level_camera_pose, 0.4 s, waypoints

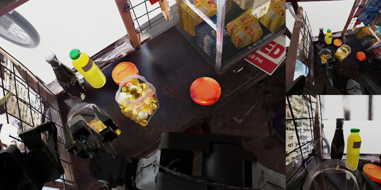R -289 606 241, -54 -4 84, 84 0 54, 81. L -240 319 102, -10 62 78, 97 -11 21, 92. Camera 744, -19 88 43, 98 21 0
R428652310446496584584500554081 L440580276490562578597489521092

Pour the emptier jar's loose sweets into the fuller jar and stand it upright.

R428652310447496585585499553040 L440580276490562578597489522092
